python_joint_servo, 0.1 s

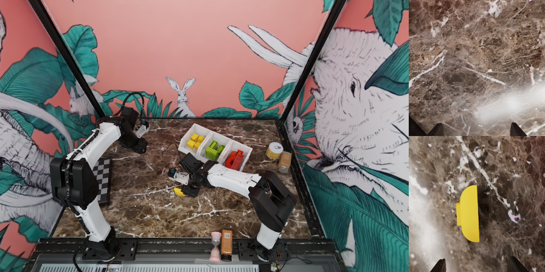R joints 50 99 66 -35 -8 -21, 233 9 81, 12 38 -92, 95 -32 0, 49. L joints -8 106 94 -65 0 14, 398 245 151, 22 -4 -98, -38 -92 -5, 54. Camera -118 -61 887, 63 -1 -77, 0 -100 1
right.servo_j([0.865, 1.727, 1.145, -0.602, -0.144, -0.363])
right.gripper.move(0.049)
left.servo_j([-0.144, 1.853, 1.640, -1.127, 0.000, 0.252])
left.gripper.move(0.054)

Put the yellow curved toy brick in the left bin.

right.servo_j([0.883, 1.754, 1.158, -0.558, -0.165, -0.384])
right.gripper.move(0.048)
